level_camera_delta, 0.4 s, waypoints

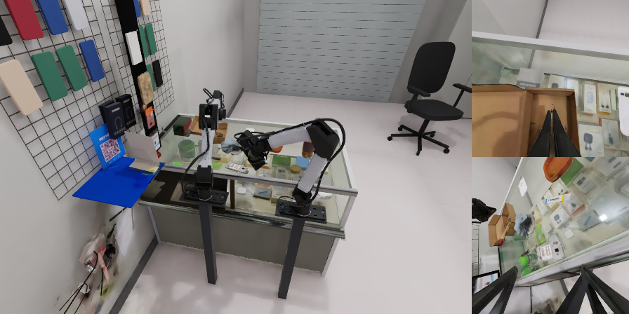R 76 722 1010, -7 70 71, 58 61 -54, 91. L -113 746 1490, 3 76 65, 100 0 -6, 1. Camera 845, 0 58 81, 100 0 0

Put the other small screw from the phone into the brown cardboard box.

R500493504502502502501 L493524502497500500499
